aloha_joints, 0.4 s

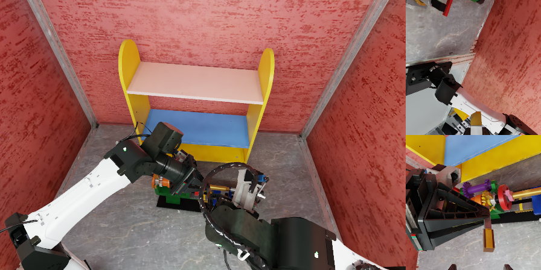R joints 77 70 96 -75 40 78, 162 -76 388, 74 35 -58, -3 -84 -54, 37. L joints -41 94 102 -58 40 -79, 231 -45 331, -7 -81 -59, 41 -56 72, 9. Camera -60 -33 882, 66 0 -75, 4 -100 3
[-0.723, 1.644, 1.777, -1.008, 0.703, -1.377, 0.10, 1.345, 1.222, 1.679, -1.305, 0.694, 1.366, 0.40]

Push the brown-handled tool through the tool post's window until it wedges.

[-0.728, 1.614, 1.797, -0.963, 0.694, -1.393, 0.00, 1.345, 1.222, 1.679, -1.305, 0.694, 1.366, 0.39]
